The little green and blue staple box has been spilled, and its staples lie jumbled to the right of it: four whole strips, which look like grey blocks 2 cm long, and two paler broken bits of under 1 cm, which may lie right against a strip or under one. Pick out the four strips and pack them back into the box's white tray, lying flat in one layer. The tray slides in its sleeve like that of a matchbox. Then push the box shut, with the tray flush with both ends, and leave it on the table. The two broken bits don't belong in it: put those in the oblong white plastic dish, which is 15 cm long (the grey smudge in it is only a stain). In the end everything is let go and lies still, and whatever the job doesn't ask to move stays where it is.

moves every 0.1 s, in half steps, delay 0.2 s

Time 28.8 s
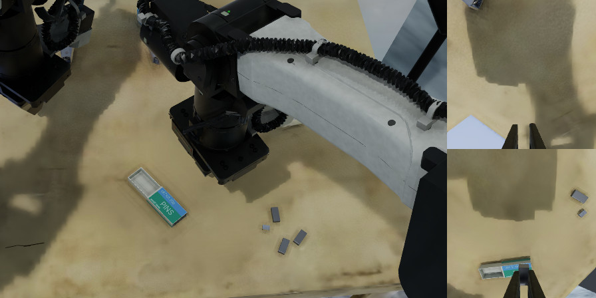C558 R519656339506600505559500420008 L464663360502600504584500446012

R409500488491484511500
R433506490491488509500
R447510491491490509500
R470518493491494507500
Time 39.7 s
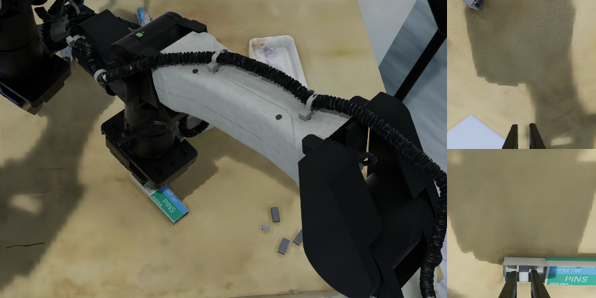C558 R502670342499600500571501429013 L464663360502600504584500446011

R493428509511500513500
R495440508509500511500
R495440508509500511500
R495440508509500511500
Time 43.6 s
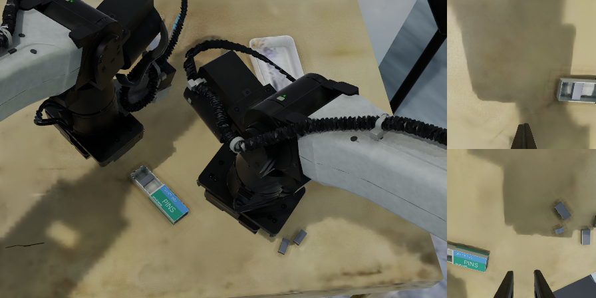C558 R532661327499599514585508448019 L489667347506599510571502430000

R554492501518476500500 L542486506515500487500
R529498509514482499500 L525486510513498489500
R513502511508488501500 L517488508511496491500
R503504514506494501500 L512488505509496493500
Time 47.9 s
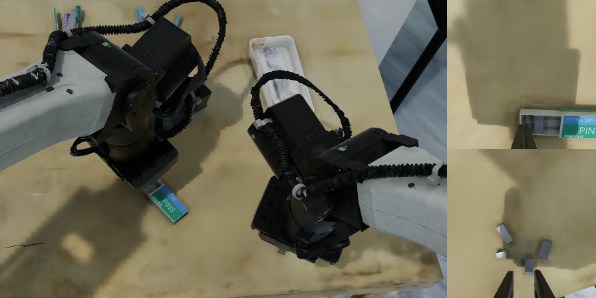C558 R546670324503599516593503464019 L499671346512598516570503429000

R501524492490500495500 L511526491498498500500
R500516496494500497500 L511532491496498502500
R498514496 L509538489
R500512496 L509536491
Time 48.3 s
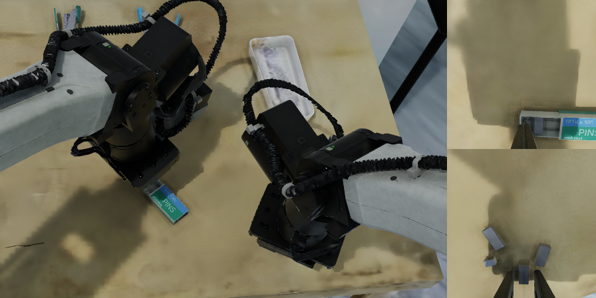C558 R547673323505599512593499464019 L500671346513598517570503429000

R501512494494500497500 L509530491
R501512494494500497500 L509524493
R501514494494500497500 L509522491
R501514494494500497500 L509520491
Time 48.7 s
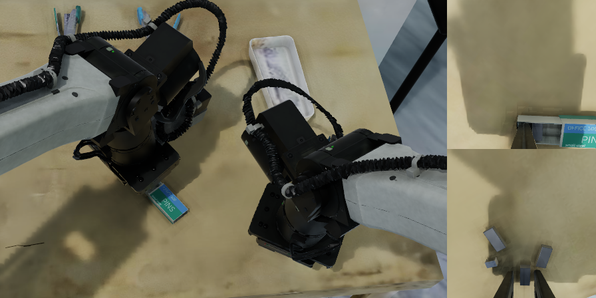C558 R547673323505599512593500464019 L499674345512598516570503429000

R501514494494500497500 L509520493
R501512492494500497500 L509520491
R501514492494500497500 L509520491
R501510494494500497500 L509520493
R501510494 L509520491
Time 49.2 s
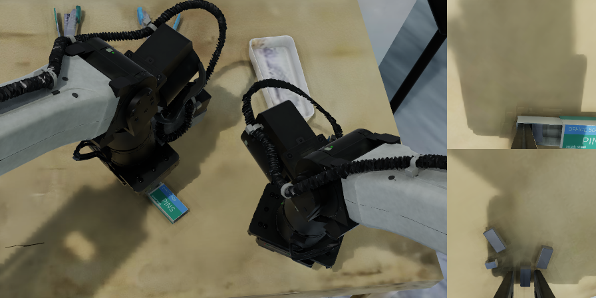C558 R547673323505599512593500464019 L499674345512598516570503429000

R501508494 L509520491
R501508494 L509520491
R501508494 L509520491
R501508494 L509520491
R500508496 L509518493
R500508496 L507518493
R500508496 L507518493
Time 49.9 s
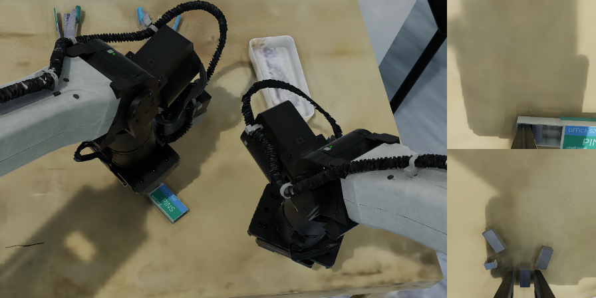C558 R547673323505599512593499464019 L499674345511598516571504429000

R500508496 L507518493
R500508496496500498487 L507518493498502500523
R500508496496500498487 L507518493498502500523
R501508494494500497495 L507520495498502502518
R501508494 L498520500
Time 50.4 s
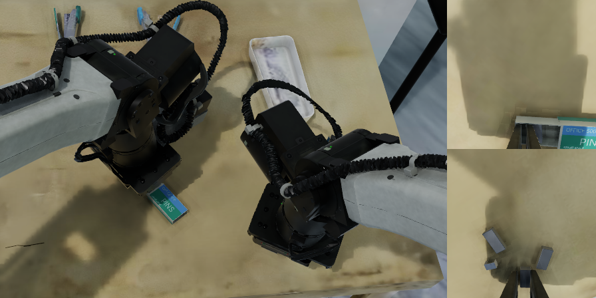C558 R547673323505599512593499464012 L500674345512598516571503430005

R501508494 L496520502
R501508494 L494520501
R501508494 L496520502
R501508494 L496520502
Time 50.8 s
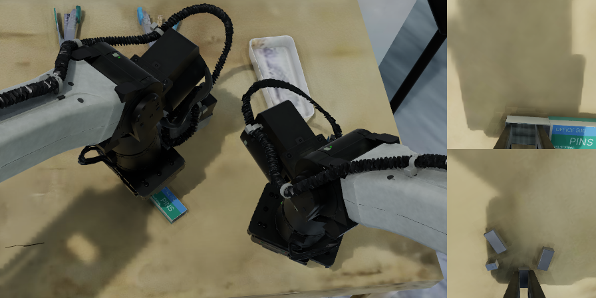C558 R547673323505599512593500464008 L501674344513598515570502429022

R501508494 L494520501
R501508494 L494520501
R501508494 L494520501
R501508494 L494520501
R501508494 L494520501
R501508494 L496520502
R501508494 L496520502
R501500494 L496520502498498502491
R501494494 L496520502498498502491
R501474494 L496514504500498502494
R501456494 L493508505
R490434501496502500500 L495490508504498498500
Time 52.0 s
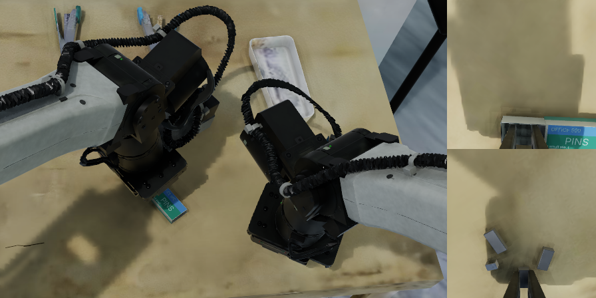C558 R547673323506599512593499464008 L502674343513598515569502428015

R479418506498504502500 L497470510506498497500
R459414510498510504500 L497446512511498495500
R445418511495518506500 L495420516513496491500
R421438513491524505500 L476398526515492491500
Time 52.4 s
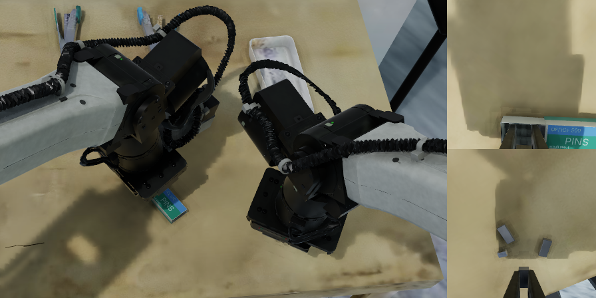C558 R545666325506599511593498463008 L502674343513598515569502428014

R407462512488530505500 L457378536517486489500
R392482512483536507500 L427378550515480491500
R384490514483540509500 L405386556513474493500
R382492517485542511500 L388410558511470495500
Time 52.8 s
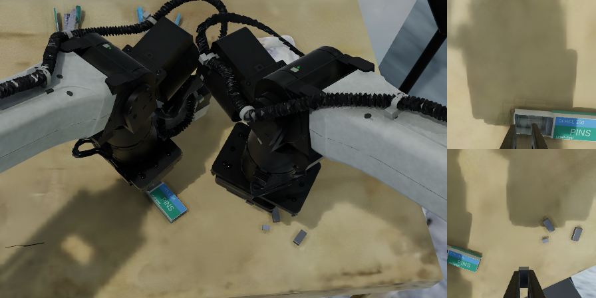C558 R532657332504599512589501455008 L499669347515597518572502431014

R384492518485544513500 L384424558508470497500
R395496510483540511500 L388434556508470497500
R405498507483538509500 L393440551506472497500
R428506497483532507500 L414446542506478499500
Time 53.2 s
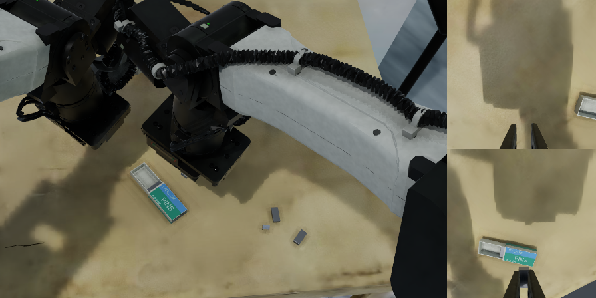C558 R512657340501600509580504440008 L482665356512597522582503443014

R447512491484526505500 L430452538504482498500
R473516484484518503500 L458460524504488498500
R486518483486512501500 L477474512500494500500
R496522482488508501500 L488486501
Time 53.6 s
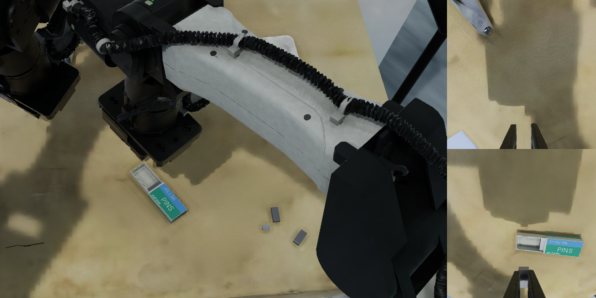C558 R501659344498600506571506430008 L467663363509597524589503454014

R497524486490506501500 L494490499
R499530488492504501500 L494486499498498500500
R499536488492504501500 L494484499
R497536490492502503500 L494482499
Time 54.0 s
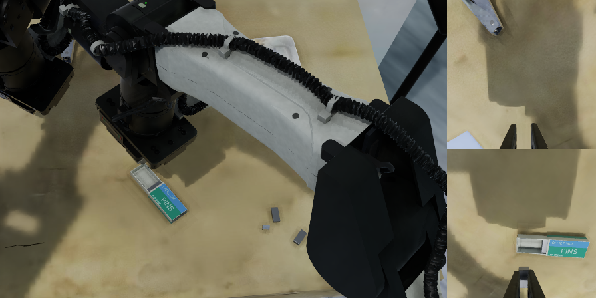C558 R500662344499600504569504428008 L466664364508597524589503455014

R495530493493502505500 L492482499
R494524495493502505500 L492480499
R494520495494502503500 L494480499
R494514495496502504500 L494480499
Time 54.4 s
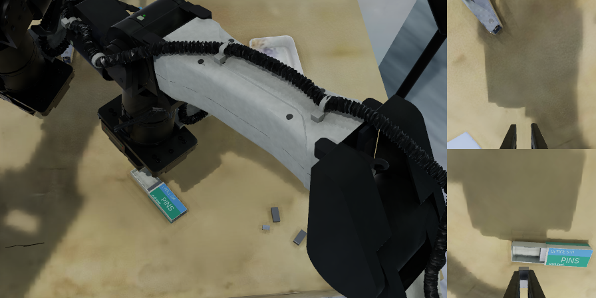C558 R501665344500600503569502428008 L466665364508597523589503455014

R495514491494502503500 L494480499
R497512492494502503500 L492478499
R497510490494502503500 L492478499
R497510490494502501500 L494478499
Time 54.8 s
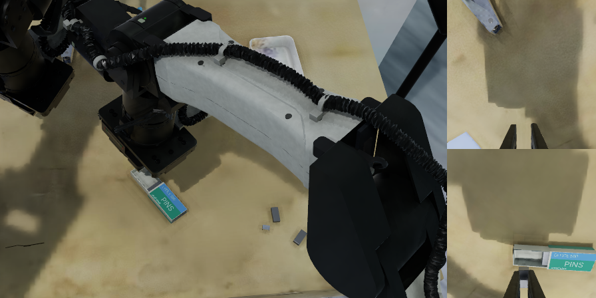C558 R501666344499600504569503428008 L466665364508597523589503455014

R497510490494502503500 L494478499
R497508492494502503500 L494478499
R497508490494502503500 L494478499
R497506492494502503500 L494478499
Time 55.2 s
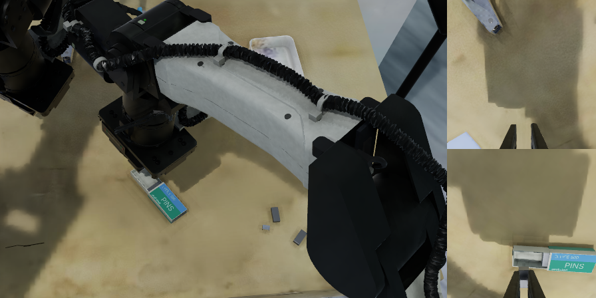C558 R501667344499600504569503428008 L466665364508597523589503455014

R497506492494502503500 L494478501
R497506490494502503500 L494478503
R497506490494502503500 L496478504
R497506492494502503500 L496478504
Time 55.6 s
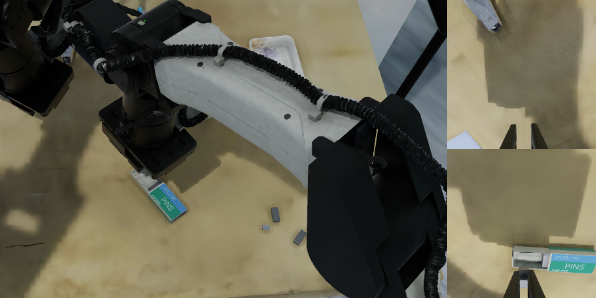C558 R501667344499600504569503428008 L466665364508597523589503455014

R497504492494502503500 L496478504
R495504491494502503500 L496478504
R497504492494502503500 L496478504
R497504492494502503500 L496480504
R497504492494502503500 L496484502
R497504492494502503500 L498488500
R495504491494502503500 L500490500
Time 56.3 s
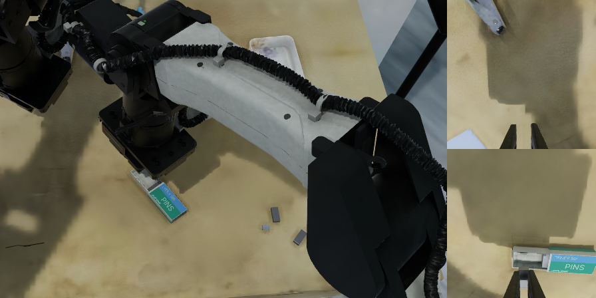C558 R501667344499600503569503428008 L466663364508597523590503456014

R497504492494502501500 L502490502
R499504492 L502490502
R499504494 L502492502
R499504494 L502492500
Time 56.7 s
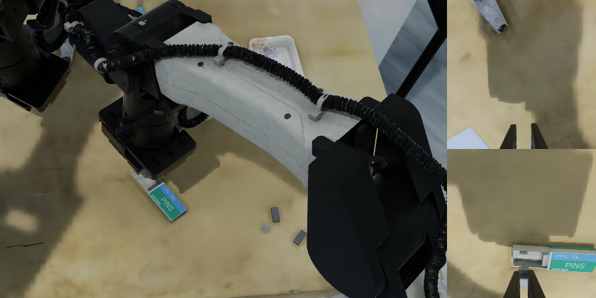C558 R501667344498600502569503428008 L465663364508597523590503456014

R499504494 L502494500
R501506494 L502492502
R501510492494504499500 L502492502
R505516492494506497500 L502492500
R507522491492506495500 L502492502
R509526491492506495500 L502494502
R511530491491506493500 L502492502
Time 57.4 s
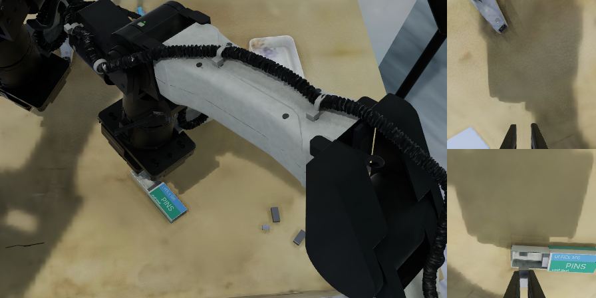C558 R500668343498600501568502427008 L465663364508597523590503456014

R511528491493506493500 L502494500
R509526489492504495500 L502492502
R507518491494504495500 L502492502
R507518491494504495500 L502494502
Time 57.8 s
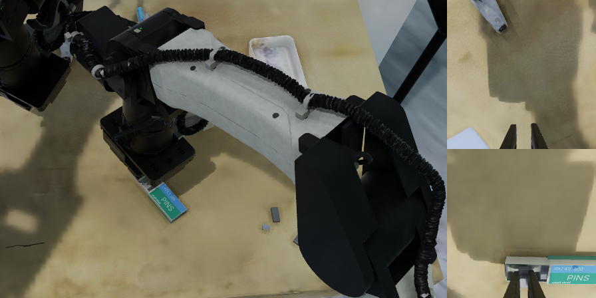C558 R501672343500600499567499426008 L465663364508597523590503456014

R507518491494504495500 L502492502
R507518491494504495500 L502494502
R507518491494502495500 L502492502
R507518491494502495500 L502492502
R507516491494502495500 L502492502
R507516491494502495500 L502494502
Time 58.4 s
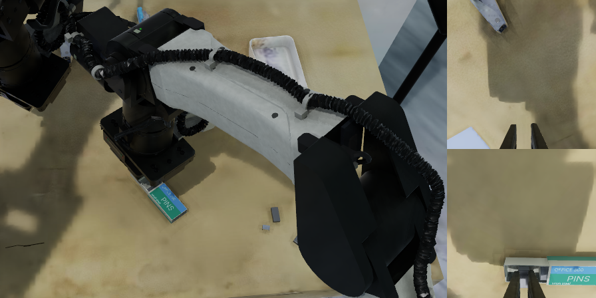C558 R501672343500600499567499425008 L465663364508597523590503456014

R507518491494502495500 L502492502
R507518491494502495500 L502494502
R507516491494502495500 L502492502
R507516491494502495500 L502494502
R507518491494502495500 L502494502
R507518491494502495500 L502494502
R507518491494502495500 L502492502
R507518491494502495500 L502494502
R507516491494500495500 L502494502
R507516491494500495500 L502494502
R507516491494500495500 L502494502
R507516491494500495500 L502494502
R507516491494500495500 L502494500
R507516491494500495500 L500494500
R507516491494500495500 L500494500
R507516491494500495500 L500494500
R507516491494500495500 L500494500
R507516491494500495500 L500494500
R507516491494500495500 L500494500
R511516495494502495500 L500494500
R512516499494502497500 L500494500
R518516506496504498500 L500494500
R523516514496506498500 L500494500
R525516516498506496500 L500494500
R526516520501506494500 L500494500
